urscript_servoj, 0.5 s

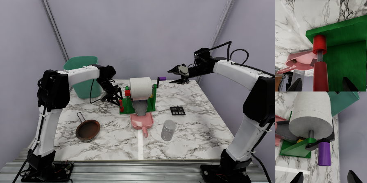R joints 11 102 93 -41 -51 -87, 412 -192 261, 27 83 -48, 78 10 62, 60. L joints -26 127 109 -64 33 -108, 373 115 100, -12 -53 -84, 98 -19 -2, 55. Camera -176 7 636, 77 -1 -64, 0 -100 1
servoj([0.1913, 1.7727, 1.6172, -0.7135, -0.8820, -1.5104]) # right
rq_move(94) # right
servoj([-0.4593, 2.2098, 1.9054, -1.1251, 0.5702, -1.8872]) # left
rq_move(105) # left

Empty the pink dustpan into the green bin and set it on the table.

rq_move(93) # right
servoj([-0.5032, 2.1633, 2.1395, -1.5537, 0.3617, -1.5363]) # left
